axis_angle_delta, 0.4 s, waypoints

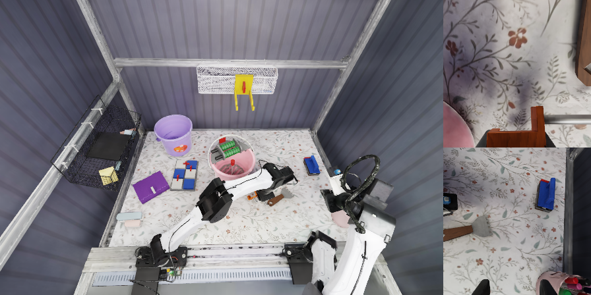R 164 -342 254, 72 -5 -69, 17 -95 25, 41. L 259 -124 58, 26 8 -96, -91 -33 -27, 37. Camera -141 71 878, 64 -2 -76, -2 -100 1

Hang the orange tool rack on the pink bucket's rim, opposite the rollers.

right rotation: 0.63 -0.73 0.27 0.1; gripper: 4.1
left position: -4.2 0.5 12.3; rotation: -1.00 -0.05 -0.04 26.2; gripper: 0.0
